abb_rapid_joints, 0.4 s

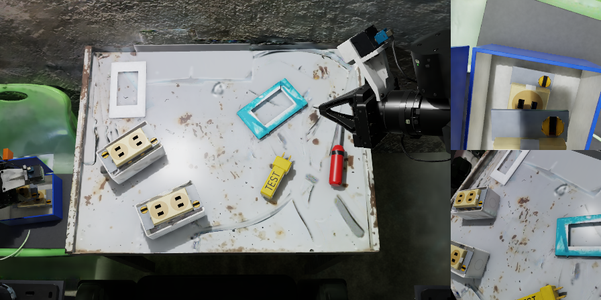R joints 31 79 55 -19 -30 11, 280 -132 844, 27 76 -58, 63 -60 -49, 0. L joints 34 160 65 3 14 108, 263 529 380, 9 -22 -97, -96 -27 -3, 38. Camera -1 -8 1504, 31 4 -95, 1 -100 -3
T_ROB_R: MoveAbsJ [31.3,78.6,55.0,-19.4,-30.5,11.5], vmax, fine, tool0;
T_ROB_R: g_MoveTo 0.0;
T_ROB_L: MoveAbsJ [34.0,160.5,64.6,2.8,13.9,108.4], vmax, fine, tool0;
T_ROB_L: g_MoveTo 38.5;

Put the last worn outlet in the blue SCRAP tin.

T_ROB_L: MoveAbsJ [34.2,160.9,64.1,2.2,14.6,108.7], vmax, fine, tool0;
T_ROB_L: g_MoveTo 28.5;
